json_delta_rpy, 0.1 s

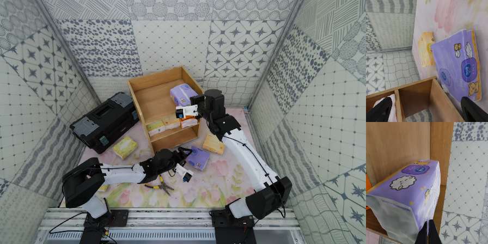R 424 -108 390, 86 41 -29, 27 12 96, 0. L 264 -86 127, 52 -75 -41, -23 34 -91, 90. Camera -107 -65 881, 63 0 -78, 0 -100 0

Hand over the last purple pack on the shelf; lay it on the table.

{"right": {"position": {"x": 1.5, "y": 0.8, "z": 12.6}, "rotation": {"roll": 0.8, "pitch": -1.5, "yaw": 0.0}}, "left": {"position": {"x": -0.5, "y": -0.2, "z": 0.5}, "grip": 1.00}}
